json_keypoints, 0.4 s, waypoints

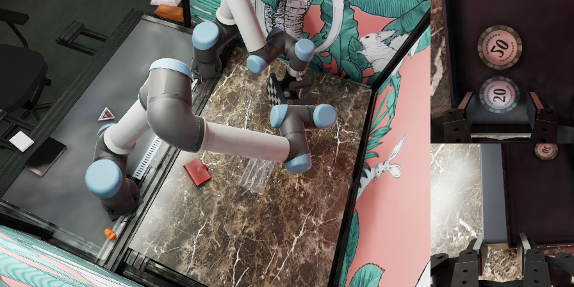R 490 176 114, -30 35 -89, 80 59 -4, 28. L 412 396 26, -5 5 -100, -77 -64 0, 48. Camera 488 -523 1135, -20 42 -89, 90 44 0
{"right": {"points": [526.5, 133.3, 220.7, 470.9, 161.5, 115.4, 509.5, 190.0, 113.5]}, "left": {"points": [417.8, 390.0, 145.4, 386.3, 374.1, 25.8, 438.4, 417.6, 25.6]}}

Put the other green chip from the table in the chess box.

{"right": {"points": [526.3, 132.7, 221.4, 470.8, 161.4, 116.2, 509.7, 189.9, 114.5]}, "left": {"points": [416.6, 390.0, 162.6, 385.1, 373.9, 43.0, 437.5, 417.2, 42.7]}}
